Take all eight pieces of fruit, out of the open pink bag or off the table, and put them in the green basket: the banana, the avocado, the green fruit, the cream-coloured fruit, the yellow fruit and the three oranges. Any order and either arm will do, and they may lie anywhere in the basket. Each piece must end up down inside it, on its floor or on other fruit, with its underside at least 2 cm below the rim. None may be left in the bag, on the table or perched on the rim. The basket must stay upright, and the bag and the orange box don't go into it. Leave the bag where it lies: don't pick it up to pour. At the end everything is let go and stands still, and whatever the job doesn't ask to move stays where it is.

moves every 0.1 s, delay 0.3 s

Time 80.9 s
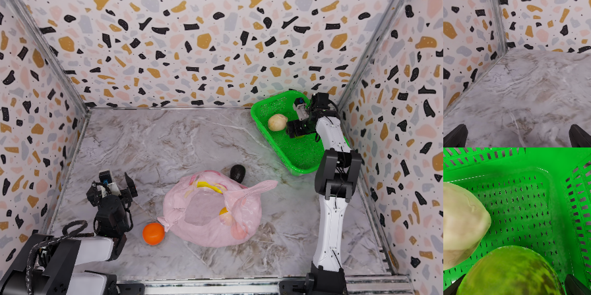C556 R580718426488586549597501523089 L409696354461517591592506538094

R456410459501480496500
R439422450500474496493
R424445443496470496493
R418473438492467495484
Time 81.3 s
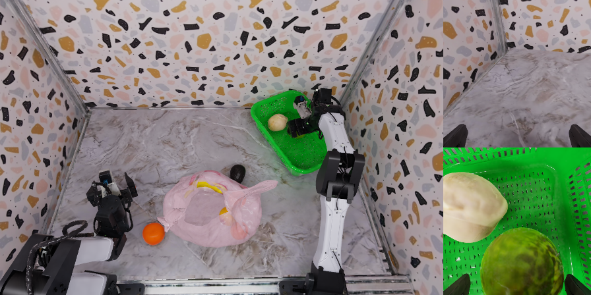C556 R577704420486588546595499532089 L409696354461517591592506538094

R421490436490467494487
R425497436491467493481
R427495437493466493487
R428494439495466494486
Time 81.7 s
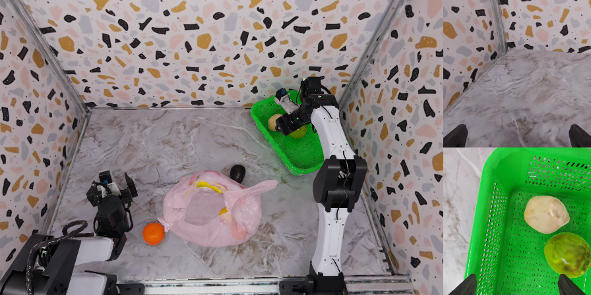C556 R555690408477588541582495557074 L409696354461517591592506538094

R428495440496466494492
R430501440495467494495
R432505440495469494500
R435509441495471494500
